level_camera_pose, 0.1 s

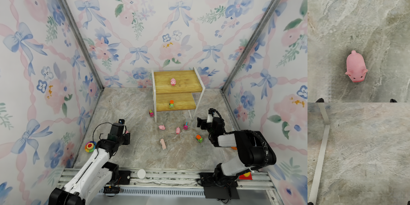R 369 807 498, -2 45 89, 100 3 1, 93. L -200 786 359, 4 79 61, 100 0 -7, 64. Camera 869, 0 78 63, 100 1 0
R592702374498545589600503501093 L450696340504579561600500493064

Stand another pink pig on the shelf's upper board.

L450699340506580560600500490065
